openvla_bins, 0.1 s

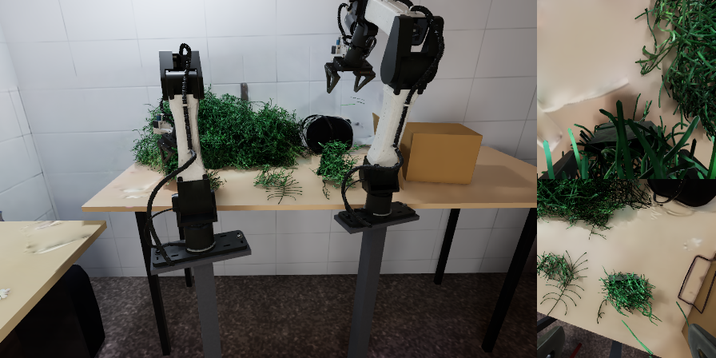R 232 -281 948, -17 66 74, 94 -13 32, 94. L -337 -78 1076, -42 74 53, 47 -32 82, 77. Camera 471, -1 -93 -38

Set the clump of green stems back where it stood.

128 128 128 128 128 128 255 128 128 128 128 128 128 192
